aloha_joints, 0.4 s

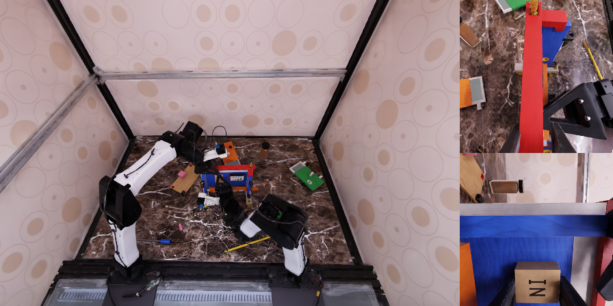R joints 54 109 33 76 36 -89, 334 -10 150, 95 30 1, 0 -2 100, 42. L joints -30 113 109 -63 36 50, 350 0 216, -1 -67 -74, -100 -5 5, 31. Camera -121 -72 885, 64 2 -77, 2 -100 -1
[-0.515, 1.975, 1.907, -1.103, 0.632, 0.873, 0.33, 0.950, 1.903, 0.583, 1.332, 0.629, -1.560, 0.44]

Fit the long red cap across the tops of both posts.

[-0.515, 1.976, 1.904, -1.063, 0.648, 0.863, 0.33, 0.950, 1.903, 0.583, 1.332, 0.629, -1.560, 0.00]
